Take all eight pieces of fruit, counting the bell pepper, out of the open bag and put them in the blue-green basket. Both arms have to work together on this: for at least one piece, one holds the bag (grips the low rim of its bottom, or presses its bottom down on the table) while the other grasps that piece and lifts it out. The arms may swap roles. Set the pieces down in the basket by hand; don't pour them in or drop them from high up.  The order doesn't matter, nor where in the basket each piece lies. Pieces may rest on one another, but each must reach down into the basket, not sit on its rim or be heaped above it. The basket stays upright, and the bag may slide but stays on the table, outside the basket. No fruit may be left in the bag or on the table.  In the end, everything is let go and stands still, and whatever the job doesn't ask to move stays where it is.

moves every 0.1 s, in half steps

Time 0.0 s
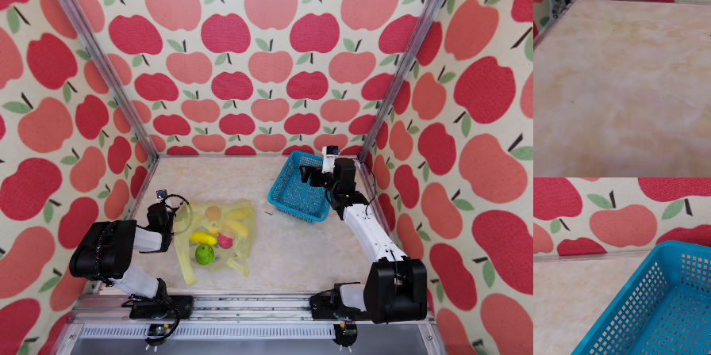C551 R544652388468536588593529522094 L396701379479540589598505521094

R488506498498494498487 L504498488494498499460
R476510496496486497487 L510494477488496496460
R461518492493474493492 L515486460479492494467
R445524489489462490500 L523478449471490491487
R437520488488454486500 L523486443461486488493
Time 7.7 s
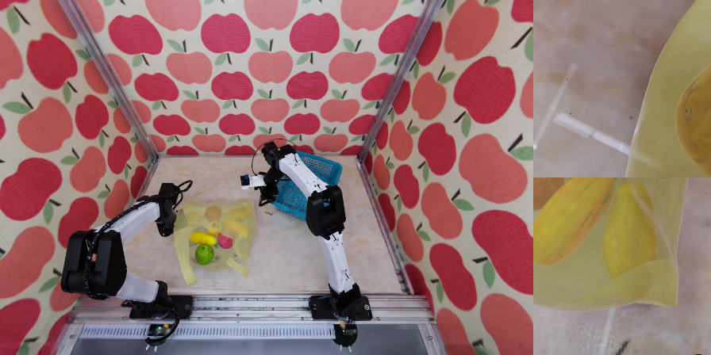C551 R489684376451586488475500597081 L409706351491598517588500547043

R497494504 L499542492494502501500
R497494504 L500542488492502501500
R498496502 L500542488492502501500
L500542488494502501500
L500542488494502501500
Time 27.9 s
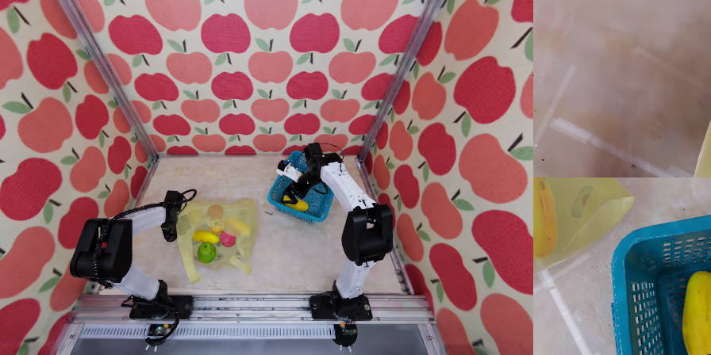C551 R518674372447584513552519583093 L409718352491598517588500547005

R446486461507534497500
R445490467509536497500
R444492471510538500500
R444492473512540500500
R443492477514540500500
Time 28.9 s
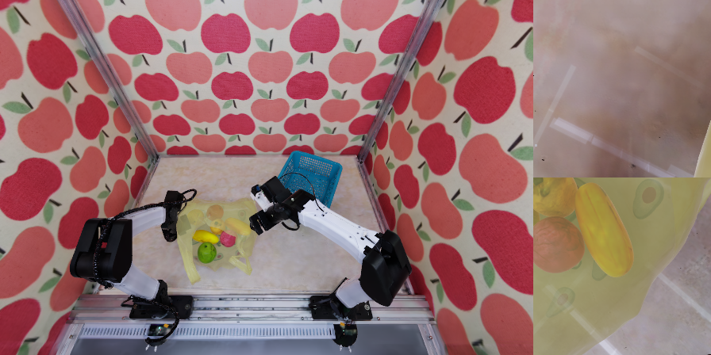C551 R493678346457586526574517565093 L409718351491598517588500547005

R440484480517546507500
R440480480517546509500
R440482480517546509500
R438486480517546509500
R436490481517546509500
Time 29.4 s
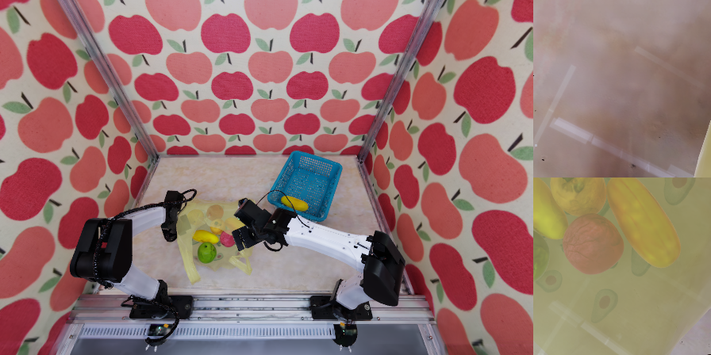C551 R482680333464587534584514552093 L409718351491598517588500547005

R432486483517546509500
R428474484518544513500
R428470482518542513500
R433474477518542511500
R435482475517540509500
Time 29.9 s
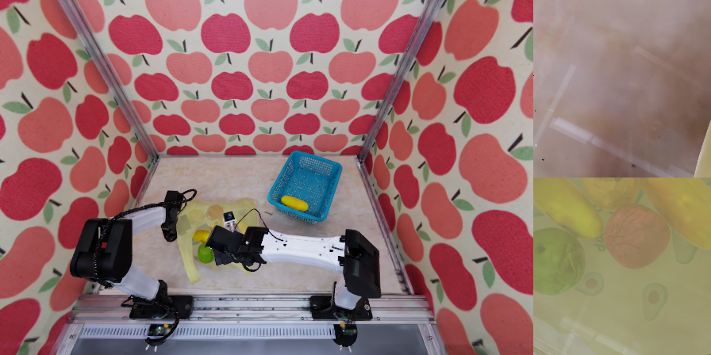C551 R470681324469585541591514540093 L409718351491598517588500547005

R435486473517538509500
R437490476517536509500
R437492478517534509500
R438496482515532508500
R445498489515528507500
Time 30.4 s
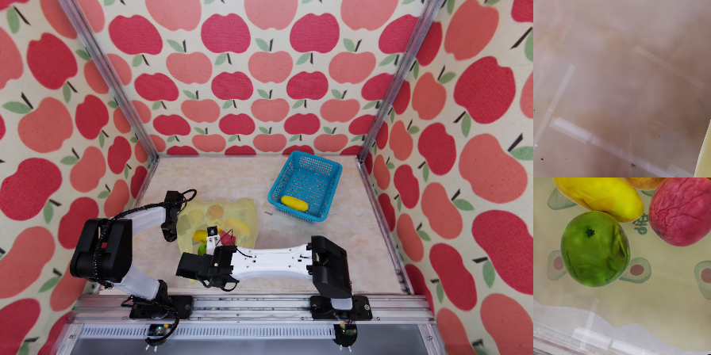C551 R456685313475585547595513527093 L409719351491598517588500547005

R463492502515524507500
R470494509515520507500
R473494514515516507500
R469498513515514507500
R476494512515510507500
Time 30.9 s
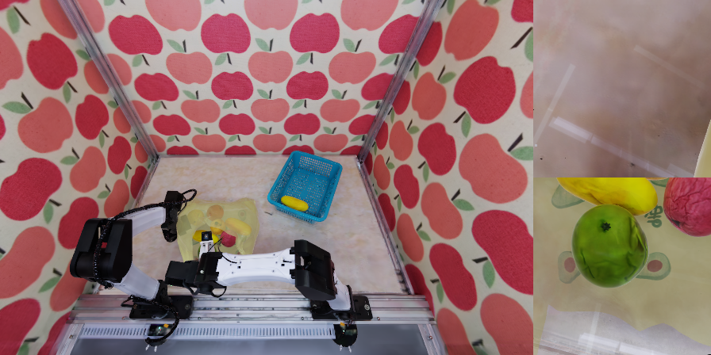C551 R451688311478585549597513521093 L409719351492598517588499547005

R479494515515508507500
R479490517515508507500
R476492520515508507500
R474494520515506508500
R476494522517506509500
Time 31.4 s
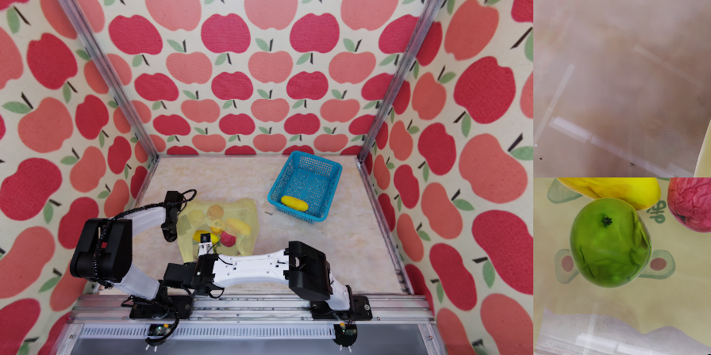C551 R450691311480585549597512520093 L409719351492598517588499547005

R476492524517506509500
R480494525515506508500
R482494523515506507500
R485488520515506507500
R487488520515506507500
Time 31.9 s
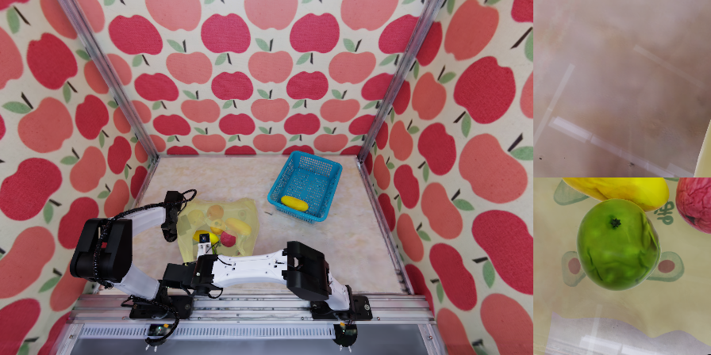C551 R448692311478584549597513520093 L409719351492598517588499547005

R487488520515506507500
R487488520515506507500
R489488520515506505500
R489488520515506505500
R489488518515506505500
R489488520515506505500
R489488520515506505500
R489488520515506505500
R489488520515506505500
R489486520515506505500
R489486518513504506500
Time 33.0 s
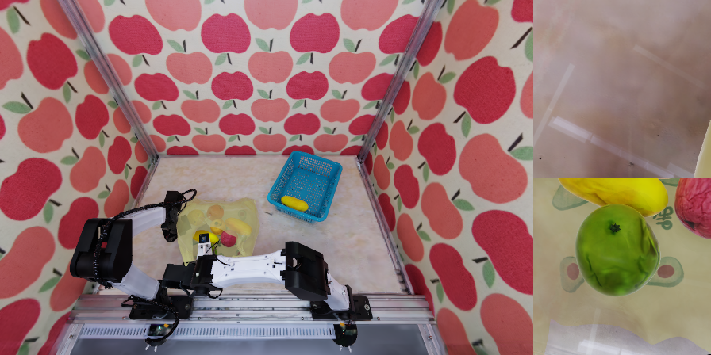C551 R448692312479583551597512519093 L409719351492598517588499547005

R490484515511504506500
R490484511509504506500
R492484509509504506500
R492486511507504505500
R492486511507504505500
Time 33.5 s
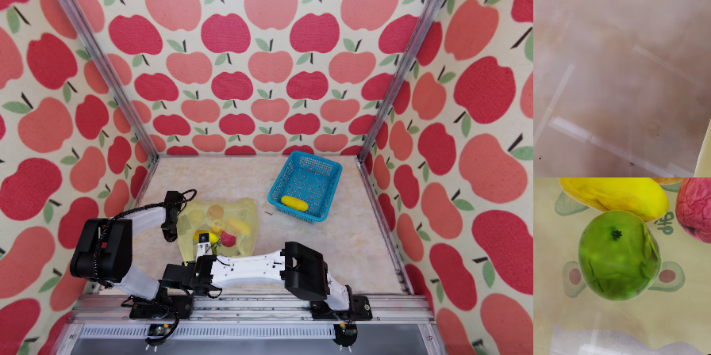C551 R448692313479583552597513519093 L409719351492598517588499547005

R492486511507504505500
R492486509507502505500
R492486509507502505500
R492486509507502505500
R492486509507504505500
R494486509507504505500
R495488507506502503500
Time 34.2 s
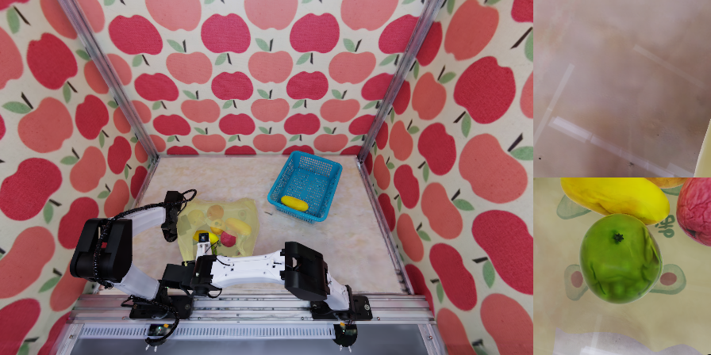C551 R448692313479582553597513519093 L409719351492598517588499547005

R495490507506502503500
R495490505506502503500
R496500513508500503500
R494510521510496504500
R495528534515490505500
R497542542520484503500
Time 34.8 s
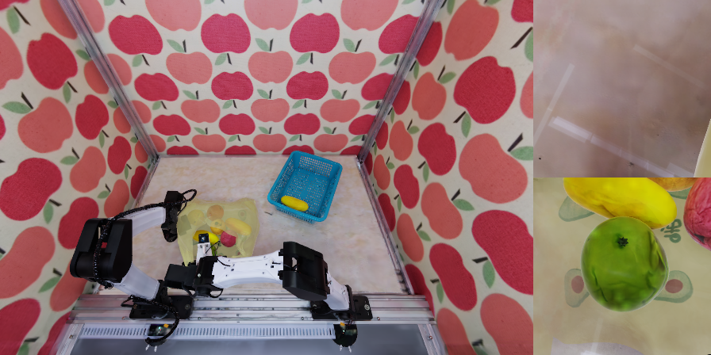C551 R447696315477580555597513522093 L409719351492598517588499547005

R489546553521482507500
R472536558522480514500
R458528558518484515500
R455526553514490512500
R463520539511494510500
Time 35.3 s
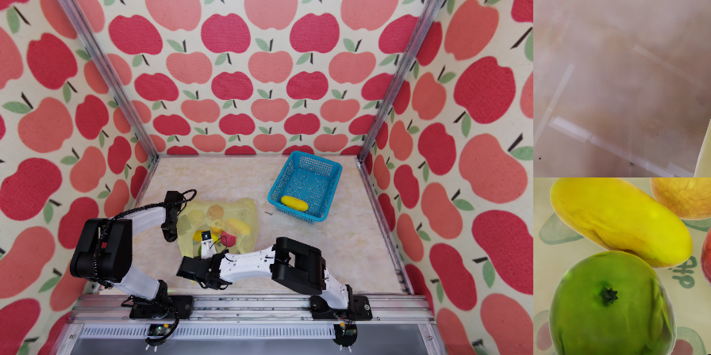C551 R445706324470576558594513531093 L409719351492598517588499547005

R473522530507496505500
R475514526505496507500
R478514525505498507500
R478514525503498505500
R479512519
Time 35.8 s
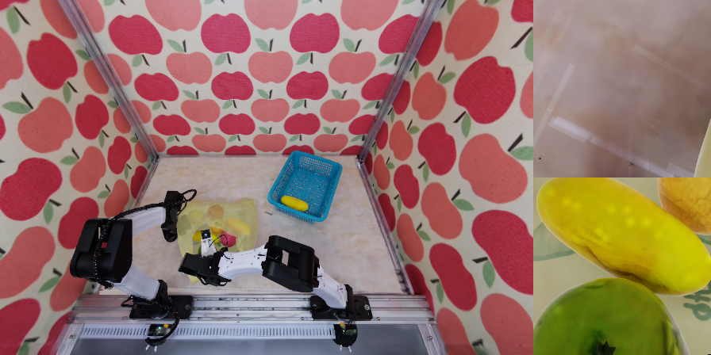C551 R443711329470574560594512533093 L409719351492598517588499547005

R479508517501498506500
R477502515501498508500
R477500515501498508500
R475502514501498506500
R478502511501498506500
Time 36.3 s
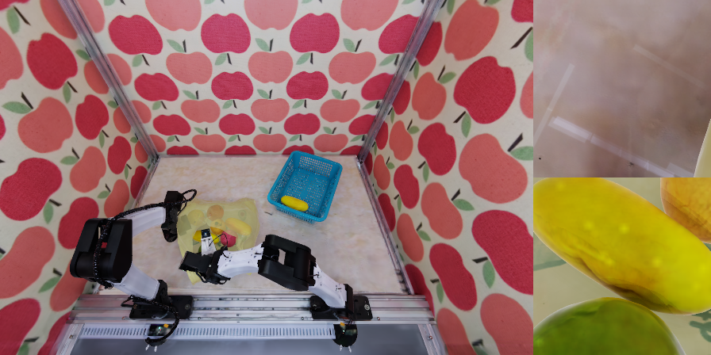C551 R442714331470574560594511533093 L409719351492598517588499547005

R480498509499498506495
R483494505499498506495
R483494503499498506493
R485496504499498506493
R488496502499498506493
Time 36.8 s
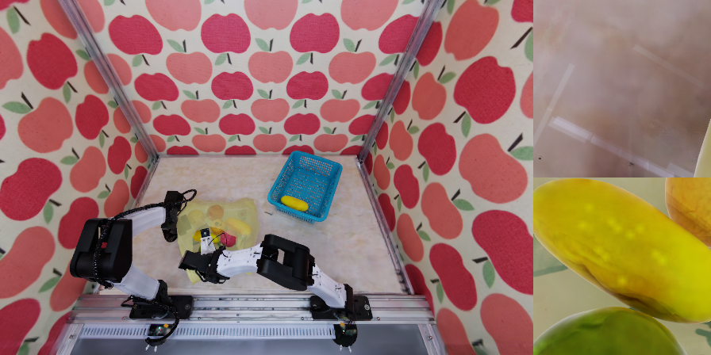C551 R441714331470574560594512533083 L409719351492598517588499547005

R488496502499498506493
R488496502499498506493
R488498502499498506493
R489498502499498504493
R489498502499498504493
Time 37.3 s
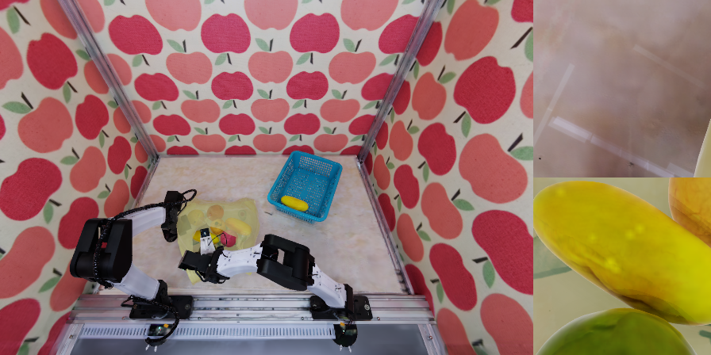C551 R441714331469573560594513533071 L409719351492598517588499547005

R489498502499498504493
R489498502499498504493
R489498502499498504493
R489498502499500504493
R489498502499500504493
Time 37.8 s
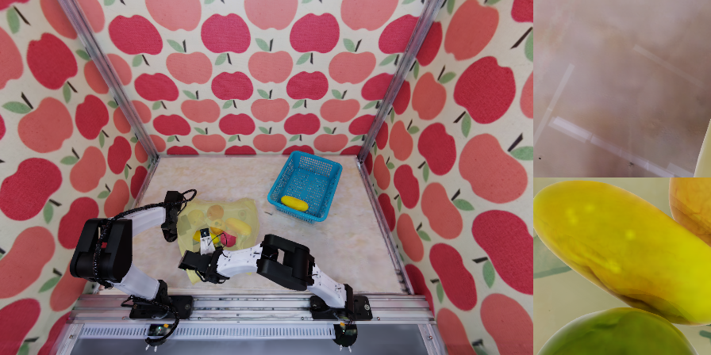C551 R441714331469573560594513533063 L409719351492598517588499547005

R491498503499500504493
R491496503499500504495
R491496503499500504495
R491496503499500504506
R491496503
R491496503
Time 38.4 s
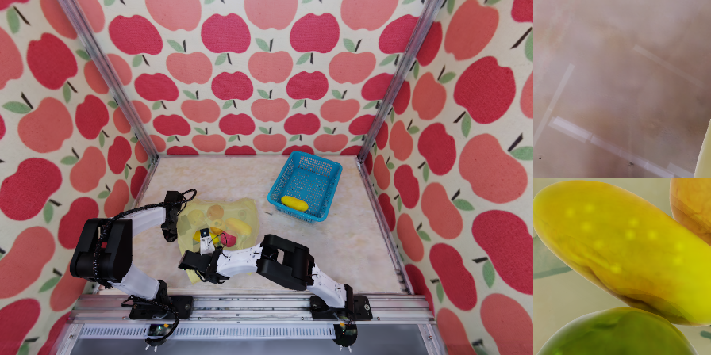C551 R441714332469573560594513533062 L409719351492598517588499547005

R491498503
R494498501
R494498499
R496498499
R496498499
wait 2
R496498499
R498486498
R501474494
R504452488
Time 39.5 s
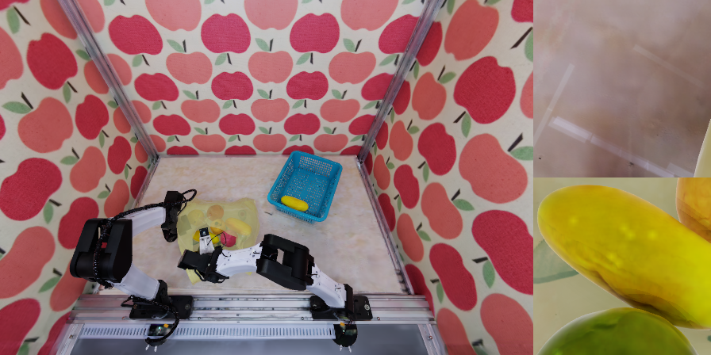C551 R440713332468573560593514533062 L409719351492598517588499547005

R508430485
R511402482
R514378478
R514366476501502506500
R522370477501504504500
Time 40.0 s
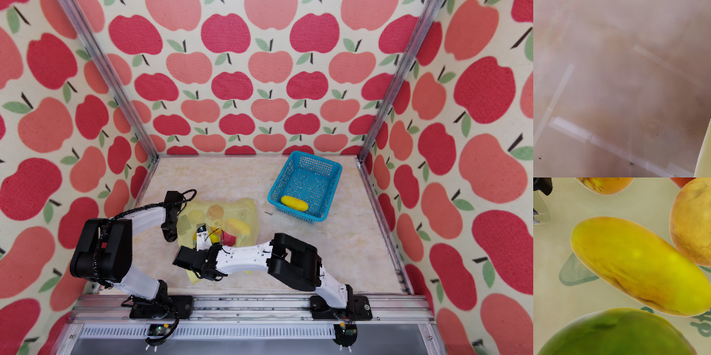C551 R440700330468573560593514533062 L409719351492598517588499547005

R535382485500506502500
R546390493500508498500
R558396505500508498500
R563396514502510500500
R570406528502510500500
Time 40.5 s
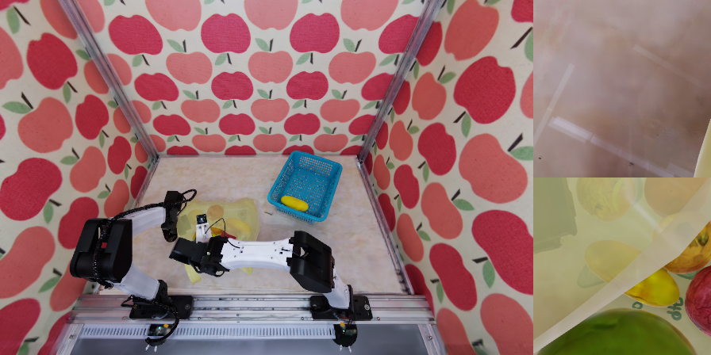C551 R445683329468574560594515531062 L409719351492598517588499547005

R576414543502512500500
R580430554502510500500
R580444554500508500500
R581464552500506498500
R581480550499504496500
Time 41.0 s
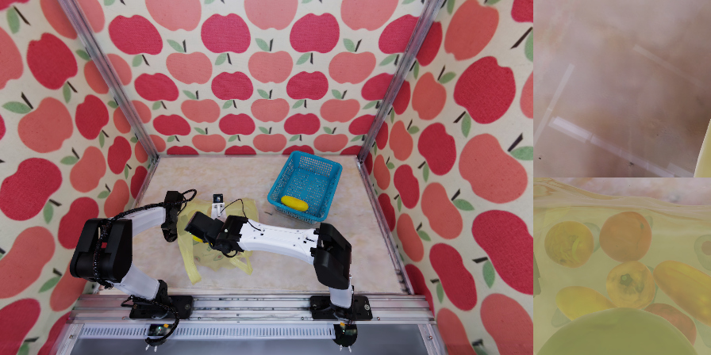C551 R458673342472573563596518522062 L409719351492598517588499547005

R579494549499504496500
R573494552498504498500
R568490554500502502500
R562484555501502504500
R562484553503502505500
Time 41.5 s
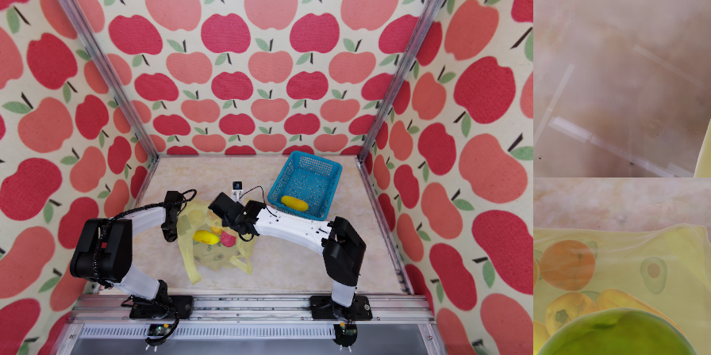C551 R472675356479575563598516515062 L409719351492598517588499547005

R560482552503502507500
R558486552503502507500
R558484554503504507500
R558484554503504505500
R556486554503502505500
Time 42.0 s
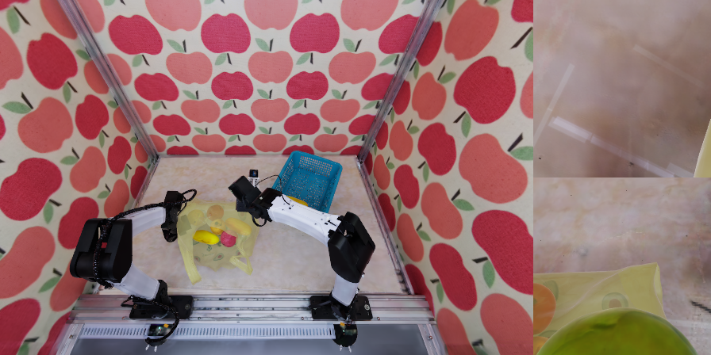C551 R485675369482575564598517508062 L409719351492598517588499547005

R558486552503502505500
R558488552503502505500
R556488552503502505500
R554488553503502505500
R552490553501502504500
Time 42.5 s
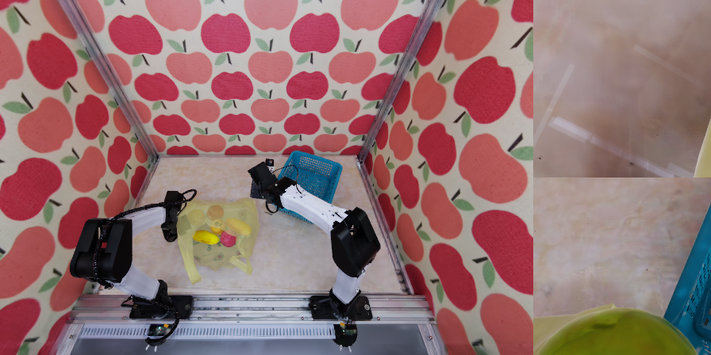C551 R498675382485575565598519501062 L409719351492598517588499547005

R550492557501502504500
R547492560503502505500
R544490564503502505500
R544488566505502505500
R542486568505502505500
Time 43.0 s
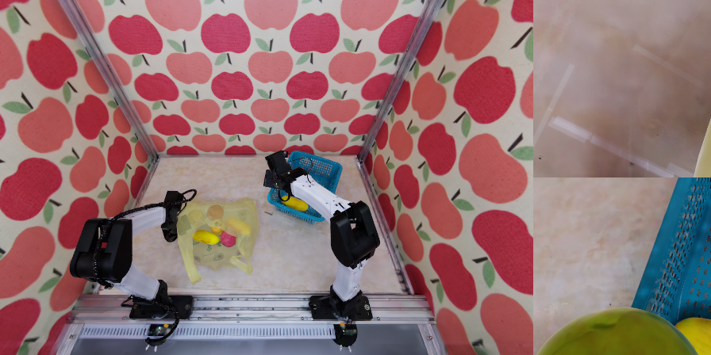C551 R511676395489576564598520494062 L409719351492598517588499547005

R544486568505500505500
R544486566505500505500
R544490566505500505500
R544492566505500505500
R542498566506500503500
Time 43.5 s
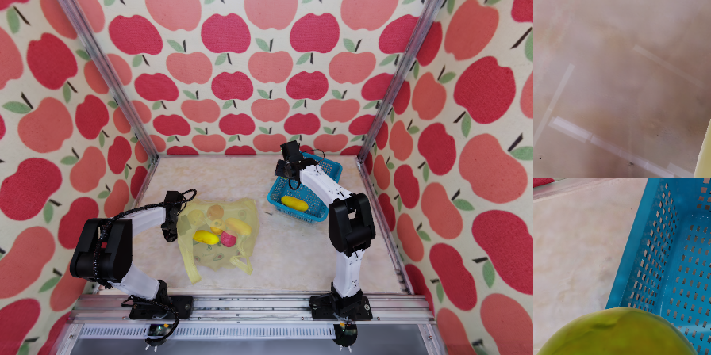C551 R523677408491576565597521489062 L409719351492598517588499547005

R544502566504500503500
R542508564506500503500
R543512562506500503500
R541522557506500503500
R539528559506500503500
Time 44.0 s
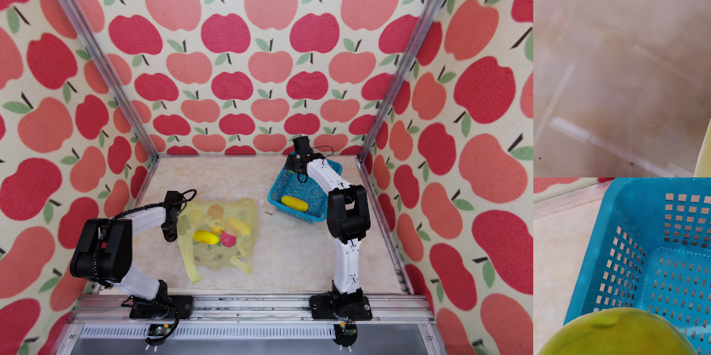C551 R534684420493576564596522485062 L409719351492598517588499547005

R533534556506500503500
R529540555508500503500
R526544549508498503500
R523548546510498504500
R518548541510496504500
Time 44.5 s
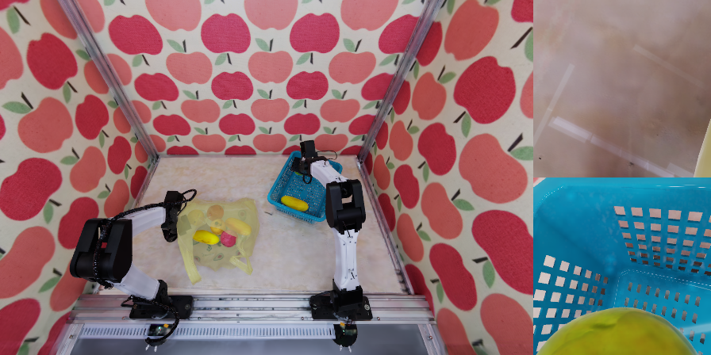C551 R542697428494577563596522482062 L409719351492598517588499547005

R512542536512496502500
R504524527510494502500
R501522520510494502500
R502522514508496501500
R502526512506496501500
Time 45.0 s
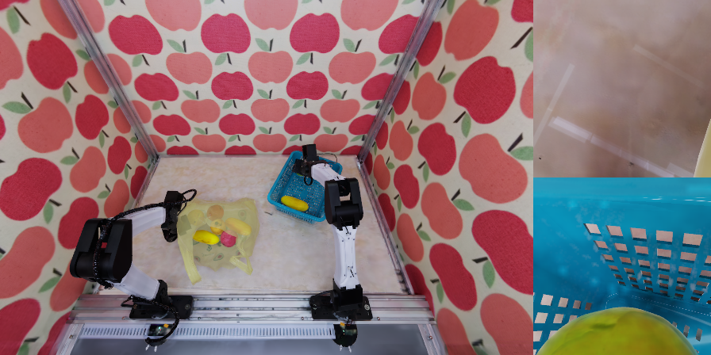C551 R544704433493575566596523483062 L409719351492598517588499547005

R505532507
R504534503
R504530501
R502526500
R502524500
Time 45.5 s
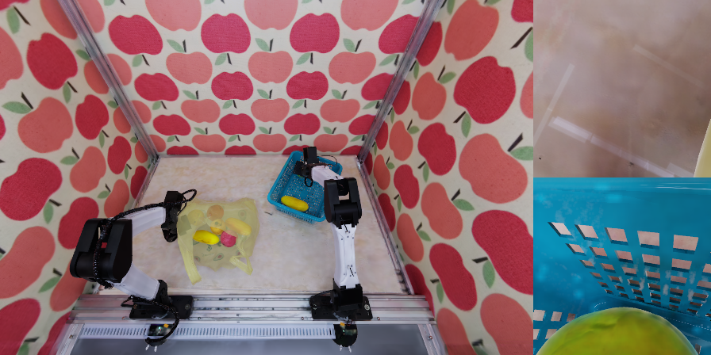C551 R546708434493574566596523484062 L409719351492598517588499547005

R500524500
R500522498
R501518496500498500518
R499512496500498500518
R499510496500498500511
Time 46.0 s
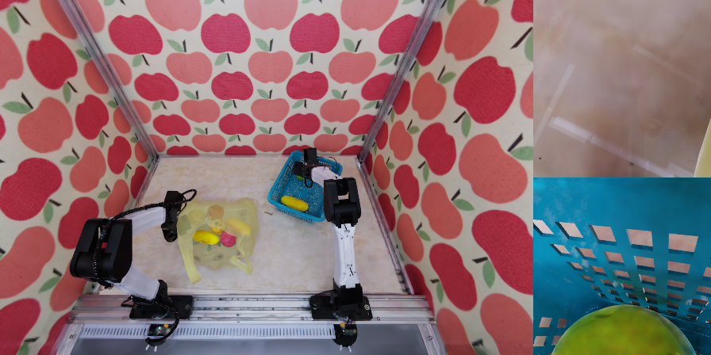C551 R546710435493574567596524484079 L409719351492598517588499547005

R499510494
R499512494
R499512494
R499512494
R499512494
R499512494
R499512492
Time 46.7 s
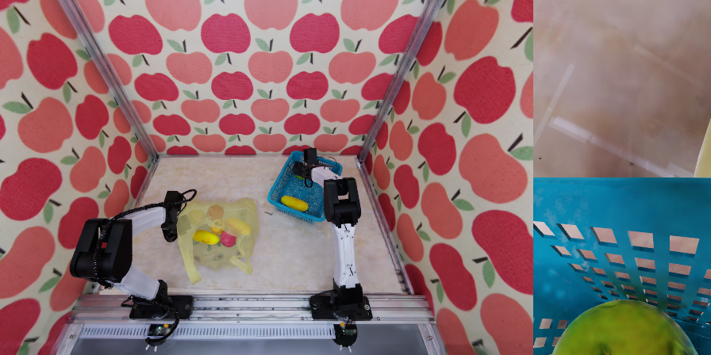C551 R546710435493574567596523484079 L409719351492598517588499547005

R499510492
R499506496
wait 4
R501488496
R501476492
R502452488
R503430482
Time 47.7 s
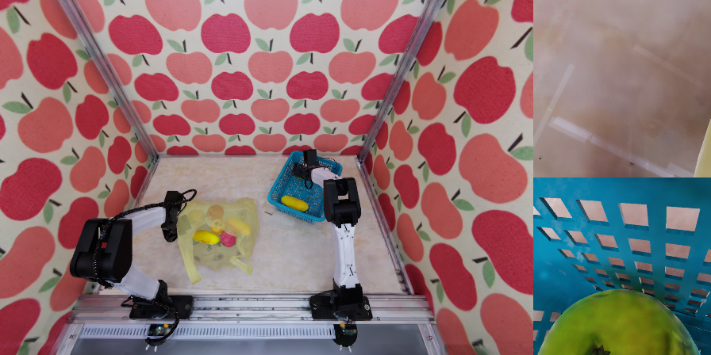C551 R546712434493575566596523484079 L409719351492598517588499547005

R504402478
R502374476
R500358476506496501500
R498358473506492503500
R491366468504486503500
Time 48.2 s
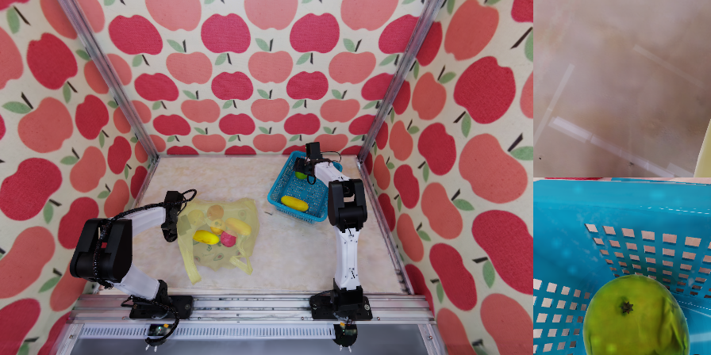C551 R546697430491576565596523486079 L409719351492598517588499547005

R485370465502484502500
R473372457502480502515
R461376451504478503515
R447388443504474503508
R437398439504472503500
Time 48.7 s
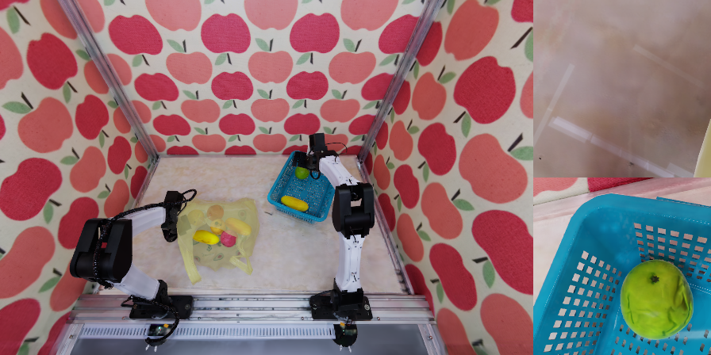C551 R542682423484576563597524496093 L409719351492598517588499547005

R422418435501468504500
R416436430499468504500
R417456428497468504500
R419470426497468504500
R419476428497466504500
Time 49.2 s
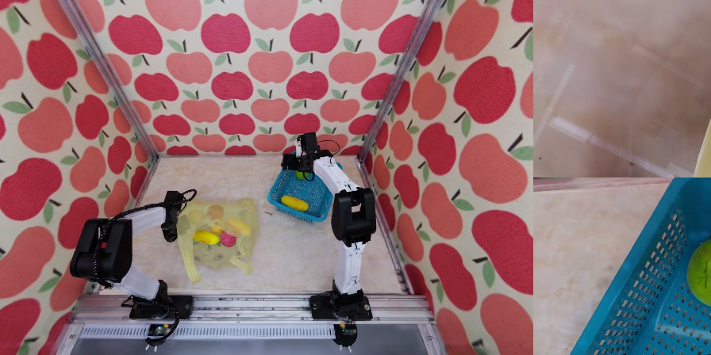C551 R529677415472576559596526512093 L409719351492598517588499547005

R418478430499466504500
R418474432499464504500
R418474432501464504500
R418472434501464504500
R420474432501464504500
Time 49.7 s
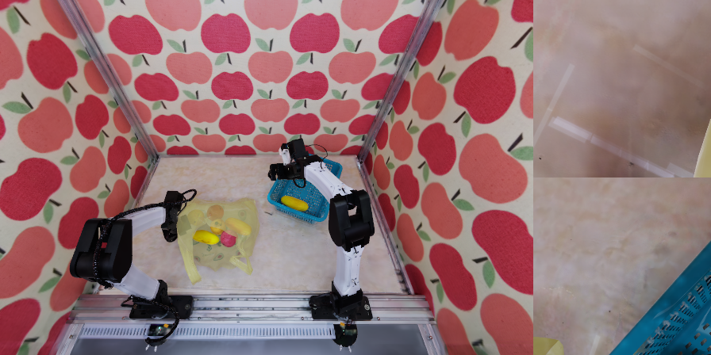C551 R513680404460577549591527531093 L409719351492598517588499547005

R420472434501464504500
R420474432499464504500
R420474430499464504500
R421478428497466504500
R422480429497466504500
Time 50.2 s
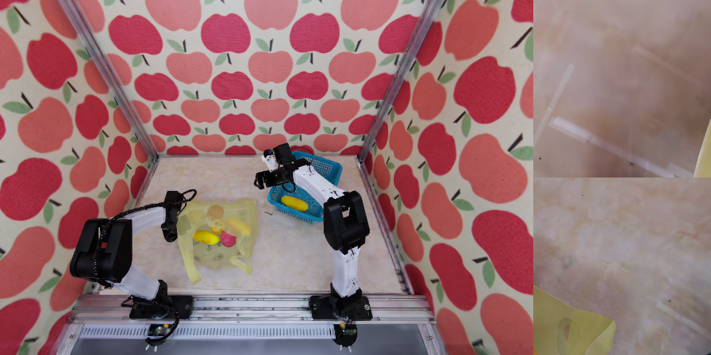C551 R496680394449577538581529551093 L409719351492598517588499547005

R424484429497466504500
R424488429495468503500
R424492431495470503500
R424498433494470501500
R423504437494472501500
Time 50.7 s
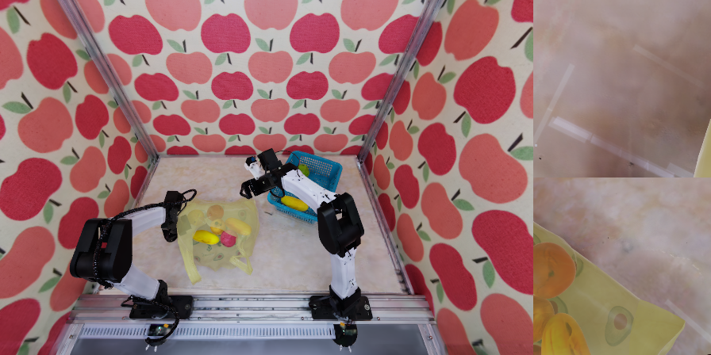C551 R481681383442577527569530566093 L409719351492598517588499547005

R422512443492474501500
R422510447494476501500
R424506455496478501500
R431502460497482504500
R452496474497488504500
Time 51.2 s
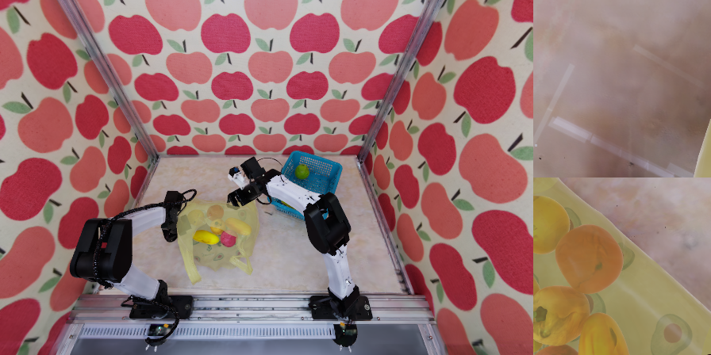C551 R467687375440578516561531573093 L409719351492598517588499547005

R459496481499492504500
R461494490499494504500
R459492491501494504500
R467488491501496504500
R471488493
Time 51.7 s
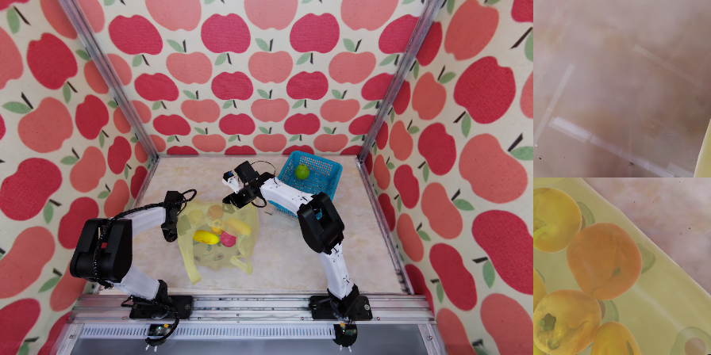C551 R463690373440579513558532575093 L409719351492598517588499547005

R474488496
R474492498
R474492498
R474492498
R476490500
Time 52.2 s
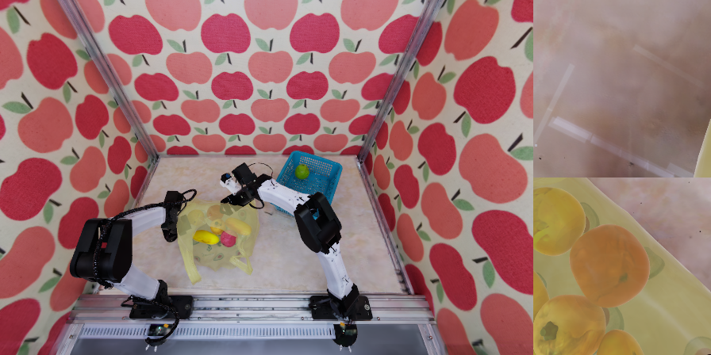C551 R460692372439578513557532576093 L409719351492598517588499547005

R478488500
R482484501
R486482502
R488480502
R488480502
R488480502
R488480502
R488480502
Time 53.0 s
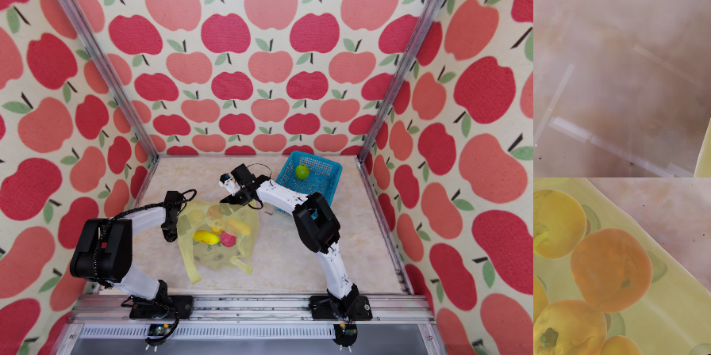C551 R459693372439578513557532576093 L409719351492598517588499547005

R488482500
R490482500
R490482500
R490482500
R488482500
R490482500
R490482500
R490482500
R490484500
R490482500
R490486498
R492488497
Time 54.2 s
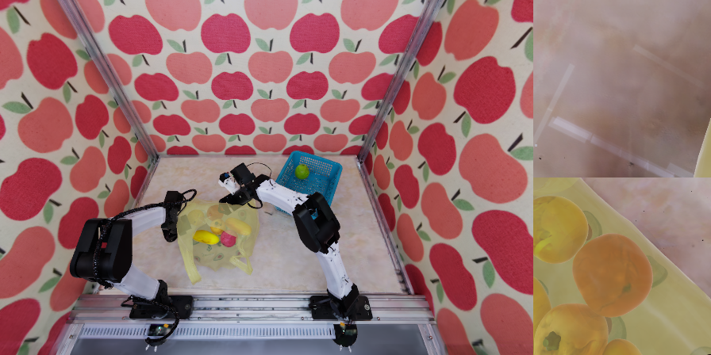C551 R458692373438577514557532576093 L409719351492598517588499547005

R492490497
R492490497
R494490497
R494490497
R494490497
R494490497
R484498497
R478506498
R466522498
R461538502
R454548507500500500500
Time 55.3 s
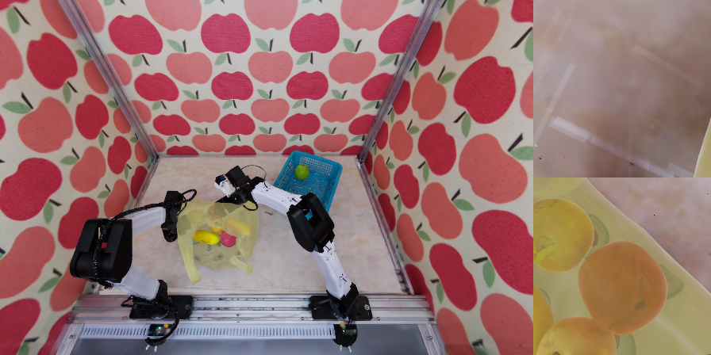C551 R453696372439578513557532576093 L409719351492598517588499547005

R450550510
R449544512
R453538513
R468520511
R472516512
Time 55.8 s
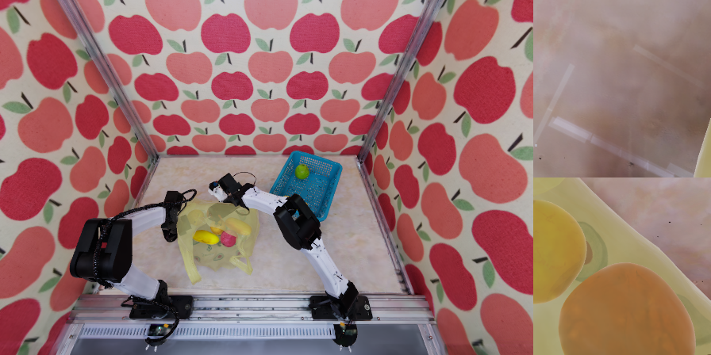C551 R445707373439578512557532576093 L409719351492598517588499547005

R476512512
R476512512
R479516507
R481514505
R483512505
